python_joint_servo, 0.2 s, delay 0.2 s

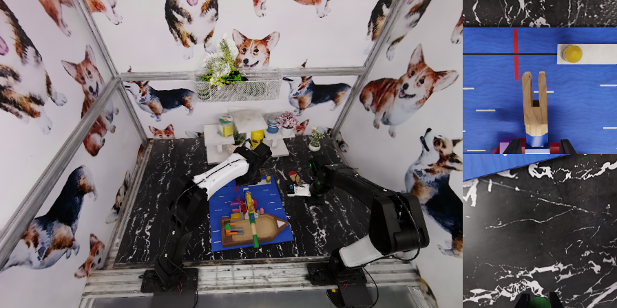R joints 5 86 55 -51 -5 -75, 274 -259 73, 12 10 -99, 98 -14 11, 12. L joints -46 119 108 -66 -12 -50, 338 5 133, 29 1 -96, 10 -99 2, 30. Camera -145 74 863, 66 -1 -75, -3 -100 -2
right.servo_j([0.095, 1.506, 0.959, -0.886, -0.082, -1.307])
right.gripper.move(0.012)
left.servo_j([-0.802, 2.085, 1.885, -1.155, -0.209, -0.877])
left.gripper.move(0.030)

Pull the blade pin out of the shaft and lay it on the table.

right.servo_j([0.184, 1.603, 0.961, -0.927, 0.236, -1.338])
right.gripper.move(0.000)
left.servo_j([-0.802, 2.094, 1.884, -1.159, -0.220, -0.880])
left.gripper.move(0.029)
